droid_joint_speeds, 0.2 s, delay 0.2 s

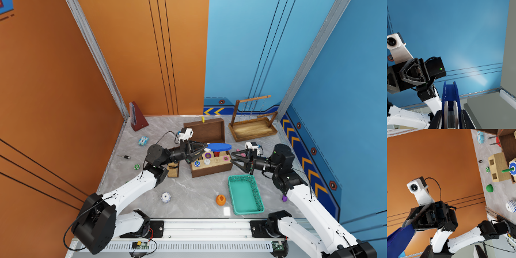R joints 12 50 36 1 -58 88, 228 -112 270, 33 94 -13, -22 -6 -97, 41. L joints -32 70 39 53 49 -105, 227 16 353, 13 -96 24, -6 24 97, 19. Camera -127 59 879, 65 1 -76, 0 -100 -1

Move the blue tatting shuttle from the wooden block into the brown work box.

[0.01, -0.01, 0.01, -0.04, 0.02, -0.02, 0.56, 0.00, 0.06, -0.05, -0.18, 0.00, 0.06, 1.00]
